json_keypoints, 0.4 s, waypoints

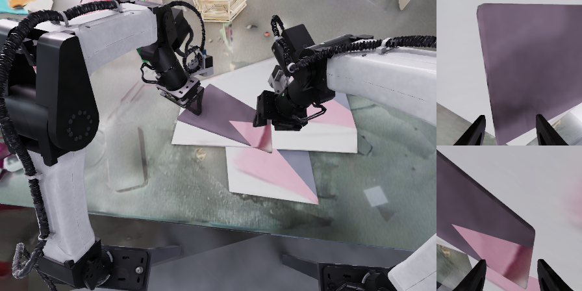R 338 -68 45, 1 31 -95, 3 -95 -31, 54. L 389 130 27, -18 -26 -95, -54 -78 32, 54. Camera 71 9 556, 37 7 -93, 7 -100 -5
{"right": {"points": [336.3, -104.8, 158.9, 337.0, -32.5, 56.3, 338.9, -103.0, 33.4]}, "left": {"points": [411.3, 161.1, 140.7, 369.1, 101.1, 38.8, 409.3, 158.4, 15.2]}}

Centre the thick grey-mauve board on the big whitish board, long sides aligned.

{"right": {"points": [337.4, -104.6, 142.9, 338.1, -32.5, 39.8, 339.6, -104.2, 17.1]}, "left": {"points": [412.6, 158.7, 139.9, 373.7, 97.7, 37.0, 414.6, 156.4, 14.2]}}
